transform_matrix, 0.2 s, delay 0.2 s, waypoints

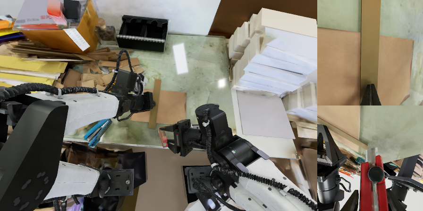R 146 -16 82, 22 78 -59, -89 -9 -45, 41. L 291 22 18, 27 -57 -77, -8 -81 58, 0. Camera 52 8 569, 39 -2 -92, -3 -100 0
right matrix: 0.405 -0.886 0.225 0.146 -0.625 -0.089 0.776 -0.016 -0.668 -0.454 -0.590 0.082; gripper: 0.041
left matrix: 0.960 -0.077 0.271 0.291 0.097 -0.814 -0.573 0.022 0.264 0.576 -0.773 0.018; gripper: 0.000

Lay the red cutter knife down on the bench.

right matrix: 0.513 -0.834 0.205 0.155 -0.735 -0.303 0.607 -0.046 -0.444 -0.462 -0.768 0.102; gripper: 0.000
left matrix: 0.973 -0.049 0.225 0.282 0.080 -0.844 -0.530 0.027 0.216 0.534 -0.818 0.008
